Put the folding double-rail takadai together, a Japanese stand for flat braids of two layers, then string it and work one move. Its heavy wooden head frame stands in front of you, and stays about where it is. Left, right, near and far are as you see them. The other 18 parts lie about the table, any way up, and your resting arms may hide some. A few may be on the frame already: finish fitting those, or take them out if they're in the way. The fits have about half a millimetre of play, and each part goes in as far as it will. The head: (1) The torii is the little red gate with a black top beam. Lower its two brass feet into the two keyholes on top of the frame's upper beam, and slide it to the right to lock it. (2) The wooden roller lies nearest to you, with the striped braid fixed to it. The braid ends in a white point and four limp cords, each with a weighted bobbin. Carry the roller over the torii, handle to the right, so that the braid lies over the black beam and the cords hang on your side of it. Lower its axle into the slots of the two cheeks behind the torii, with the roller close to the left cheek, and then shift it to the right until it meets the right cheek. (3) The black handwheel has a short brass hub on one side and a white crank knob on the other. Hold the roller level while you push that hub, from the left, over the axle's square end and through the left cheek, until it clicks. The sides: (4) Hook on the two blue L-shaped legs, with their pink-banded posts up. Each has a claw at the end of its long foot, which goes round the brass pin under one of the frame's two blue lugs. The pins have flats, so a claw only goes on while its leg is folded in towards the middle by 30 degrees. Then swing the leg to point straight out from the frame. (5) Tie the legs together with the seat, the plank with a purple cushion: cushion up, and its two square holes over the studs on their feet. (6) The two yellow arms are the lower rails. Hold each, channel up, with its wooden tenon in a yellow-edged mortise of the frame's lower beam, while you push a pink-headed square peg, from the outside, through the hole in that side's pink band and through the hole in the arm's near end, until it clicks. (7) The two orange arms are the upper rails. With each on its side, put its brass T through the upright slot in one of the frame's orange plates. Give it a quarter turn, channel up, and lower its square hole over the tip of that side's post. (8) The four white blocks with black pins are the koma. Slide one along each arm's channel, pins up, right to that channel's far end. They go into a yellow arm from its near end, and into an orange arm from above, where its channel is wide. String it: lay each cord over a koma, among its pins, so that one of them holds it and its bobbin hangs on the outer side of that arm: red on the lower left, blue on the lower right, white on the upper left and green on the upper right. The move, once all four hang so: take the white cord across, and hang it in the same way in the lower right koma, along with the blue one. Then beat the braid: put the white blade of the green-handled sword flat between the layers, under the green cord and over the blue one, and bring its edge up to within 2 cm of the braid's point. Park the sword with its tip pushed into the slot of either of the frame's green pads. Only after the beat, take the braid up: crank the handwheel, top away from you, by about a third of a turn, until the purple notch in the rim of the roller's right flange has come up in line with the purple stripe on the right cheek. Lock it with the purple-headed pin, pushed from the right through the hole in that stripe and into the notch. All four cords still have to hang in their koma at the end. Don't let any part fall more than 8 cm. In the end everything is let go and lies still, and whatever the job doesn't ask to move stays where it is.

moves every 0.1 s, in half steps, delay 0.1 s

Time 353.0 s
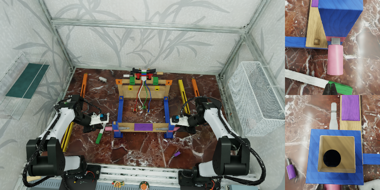C555 R547715344441581501499499600020 L446715346558581502506499400000

L503496500
L504496501
L504496501
L503496500
L503496500
L503496500
L504496501
L503496500
L503496500
L503496500
L503496500
L503496500
L501496501
L501496501
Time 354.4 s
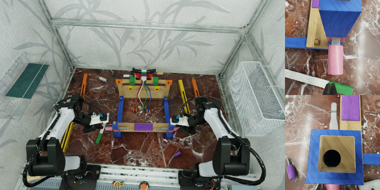C555 R547715344441581501499499600020 L446715346559581502505499400000

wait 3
L507498501
L513498501
L517498503
L518498501
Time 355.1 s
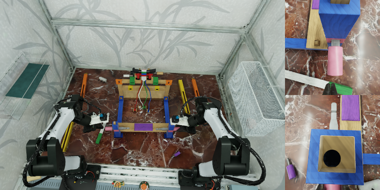C555 R547715344441581501499499600020 L447715345559580501505498400000

L520498503
L514498506
L514500506
L514500506
